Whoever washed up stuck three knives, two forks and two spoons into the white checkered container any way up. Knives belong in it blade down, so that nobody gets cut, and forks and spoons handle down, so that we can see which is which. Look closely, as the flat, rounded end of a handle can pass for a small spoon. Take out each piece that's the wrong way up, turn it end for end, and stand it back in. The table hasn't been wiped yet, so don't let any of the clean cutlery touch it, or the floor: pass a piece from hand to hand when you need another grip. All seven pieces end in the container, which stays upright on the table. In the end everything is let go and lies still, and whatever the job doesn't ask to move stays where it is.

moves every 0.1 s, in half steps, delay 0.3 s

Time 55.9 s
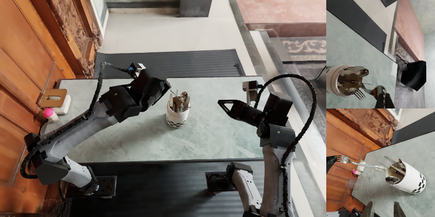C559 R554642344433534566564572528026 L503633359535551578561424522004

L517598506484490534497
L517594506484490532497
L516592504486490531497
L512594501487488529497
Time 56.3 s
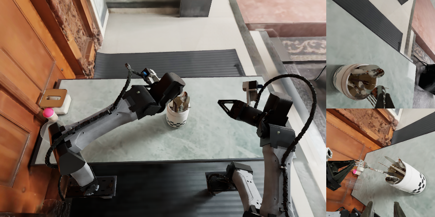C559 R554642344433534566564572528026 L508646361523562575571436530004

L508596499489488529497
L504594496493486523497
L500586496496486518497
L496578496498486514497
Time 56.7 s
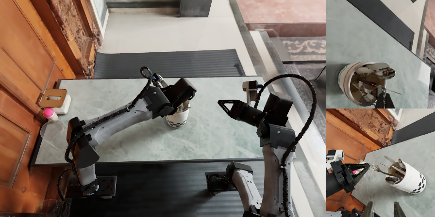C559 R554642344433534566564572528026 L513657362514567573575445536004

L494568497499490512497
L489564493503490510497
L483556486505490507497
L481546486503492506497
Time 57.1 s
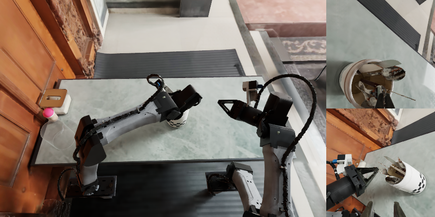C559 R554642344433534566564572528026 L515664362509568573575447540004

L481528488506492505497
L479510492508492501497
L477510489508492501497
L475514487506494503497
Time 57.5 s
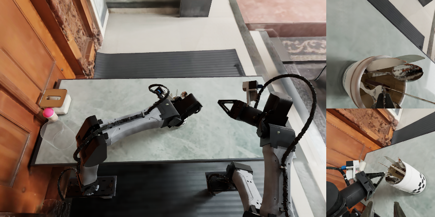C559 R554642344433534566564572528026 L515672361506567574574448542004

L479518492501496506497
L481520494497500510497
L483518494495500511497
L483518494495500511497
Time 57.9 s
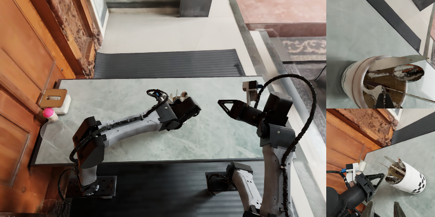C559 R554642344433534566564572528026 L513673360506564576572444542004

L483518492495500511497
L483518492495500511498
L483518492495500511497
L483518492495500511497
L483518492495500511497
L485516492495500511497
L487514494497500510497
L491512495497500506497
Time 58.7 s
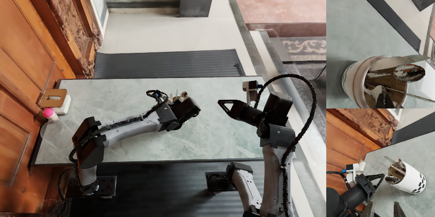C559 R554642344433534566564572528026 L513673359506564576572444542004

L494510497
L494510497
L494508497
L494508499
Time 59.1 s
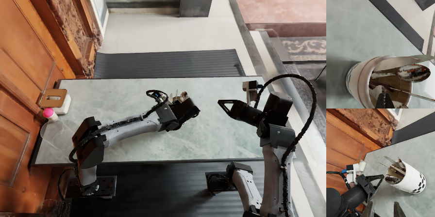C559 R554642344433534566564572528026 L512674359504566575573446543004

L494508497
L494508497
L494508497
L494508497
L494508497
L496506498
L498504500
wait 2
L500502500500500502518
L498502500500500502518
L500502500500500502513
hold
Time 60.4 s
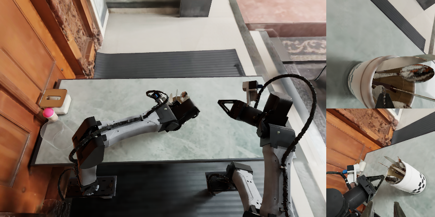C559 R554642344433534566564572528026 L512675359503566575573447543005

hold
hold
L487470486502500500500
L477438473504498500500
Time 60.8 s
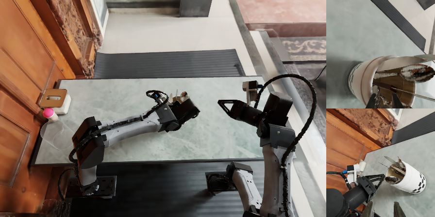C559 R554642344433534566564572528026 L511675359503566575574448543020

L481432472506514503500
L495436473508528501500
L499448488511540507500
L503468494512548515500
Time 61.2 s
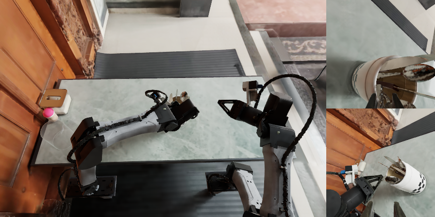C559 R554642344433534566564572528026 L510673357502567575575449543020

L512476499514554518508
L520474498516558516508
L522468502517558514505
L528464503519560512500
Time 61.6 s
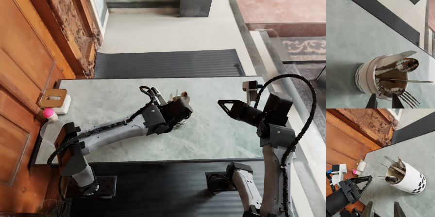C559 R554642344433534566564572528026 L507665353512563577583451527022

L532464504519560512500
L532468502519560512500
L534468502519560512500
L534468502521562512500
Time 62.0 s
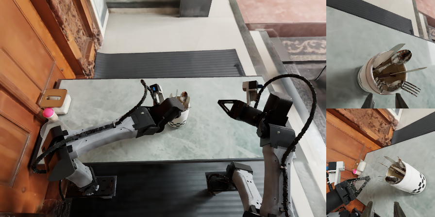C559 R554642344433534566564572528026 L507662353525560576591459502028

L538464504521562510500
L540460505521562508500
L545464507521564508500
L547466507521564510500
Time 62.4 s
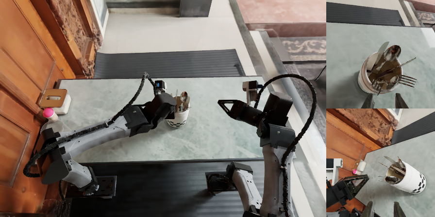C559 R554642344433534566564572528026 L508660354539559571592468476028

L546472505519564512500
L546478503517564514500
L551482508517564514500
L551492508517566514500
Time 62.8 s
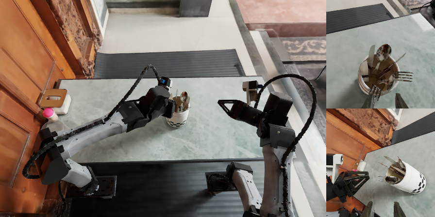C559 R554642344433534566564572528026 L510659355551559563585478452028

L555494510517566514500
L559492513517566512500
L564492517517564510500
L562496517515558510500
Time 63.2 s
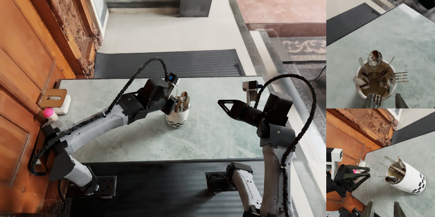C559 R554642344433534566564572528026 L514658358560560552571489431028

L553500512511550507500
L547502509508540503500
L540500506506532501500
L537498508504526498500
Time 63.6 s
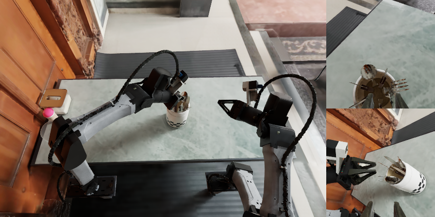C559 R554642344433534566564572528026 L521658362567563540552499415028

L535498510504522496500
L533496512503518494500
L531498512503518494500
L527496509503514494500
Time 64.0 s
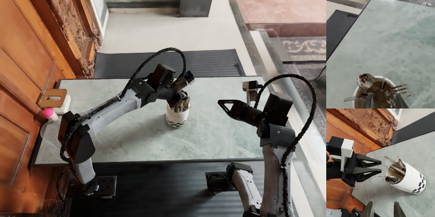C559 R554642344433534566564572528026 L525659363569564533541503409028

L523490509503508492500
L521486508503504490500
L521486508503502490500
L521486508503502490500
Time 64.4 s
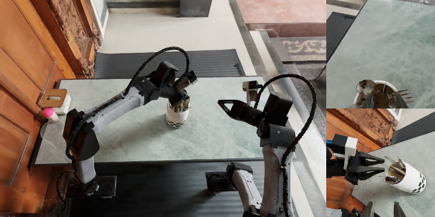C559 R554642344433534566564572528026 L527660364569565531537504407028

L521486508503504490500
L519486508503502490500
L519486508503504490500
L521486508503504490500
L519486508503504490500
L521484508503504490500
L521486508503504490500
L521486508503504490500
L521486506503504490500
L521486506503504490500
L521486506503504490500
L525508513503500490500
L528528515503496490500
L528546515503494492500
L522554515500494496500
L523548511
L523534511501500494500
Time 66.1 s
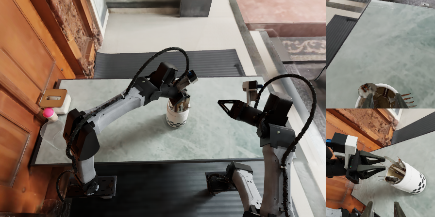C559 R554642344433534566564572528026 L528661366570563533539505408028

L521528510501502494500
L519528508501502494500
L517530506501504494500
L516530504
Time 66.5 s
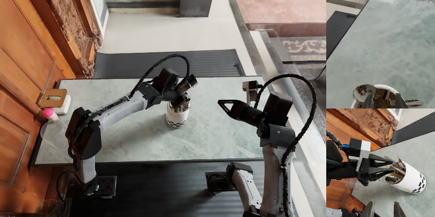C559 R554642344433534566564572528026 L529667367569563534541505409028

L514516502498504496500
L512504501498504496500
L510502499498504496500
L510502499498504496500
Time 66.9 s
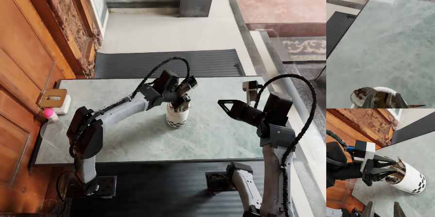C559 R554642344433534566564572528026 L530670367569563535541506409028

L512502499498504496500
L512502499498504496500
L512502499498504496500
L512502499498504496500
L512502499498504496500
L512500499498504496500
L510498499498504496500
L508494501
L506490501
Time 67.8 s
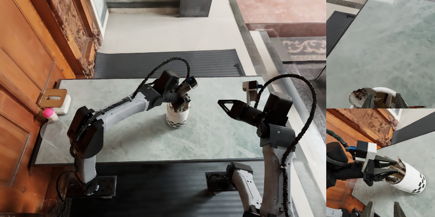C559 R554642344433534566564572528026 L530671367570563534540505409028

L506488501
L508490501
L506490501
L508488501502502496490
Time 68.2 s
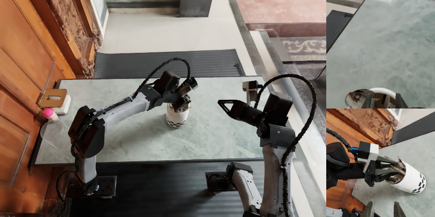C559 R554642344433534566564572528026 L531672367570564533539504408028

L508488501503502494490
L506488501502502496489
L506490503502502496494
L504490502502500496492
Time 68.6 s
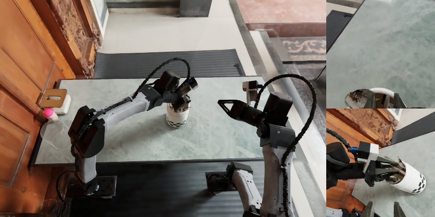C559 R554642344433534566564572528026 L531672367570563533539504408021

L504490502502500496495
L504492500
L504492502
L504492502
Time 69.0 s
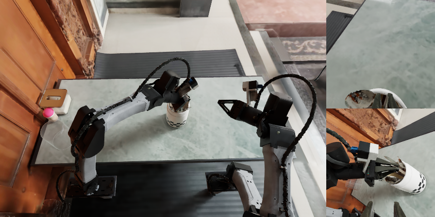C559 R554642344433534566564572528026 L531672367570563533539504408008

L502492502
L502494500
L502494500
L502494500
L502494500
L502494500
L502494500500500498494
L500496500500500498494
hold
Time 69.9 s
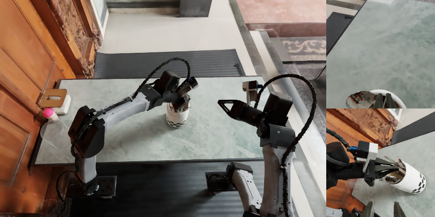C559 R554642344433534566564572528026 L531671367571562533539504408006

hold
hold
L491478495503510494499
L483460492506518487499
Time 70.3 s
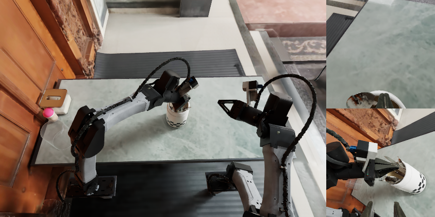C559 R554642344433534566564572528026 L531671367571562533539504408002

L479438486504522486499
L474414485506520487499
L478398483506516487499
L482390484507512489499
L487394488503506490499
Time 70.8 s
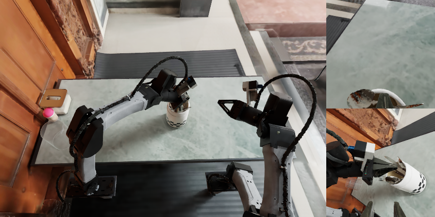C559 R554642344433534566564572528026 L530670367575560529535502406002

L487406492499500494499
L484418498496494498499
L479426504494490499499
L477430507492488497499
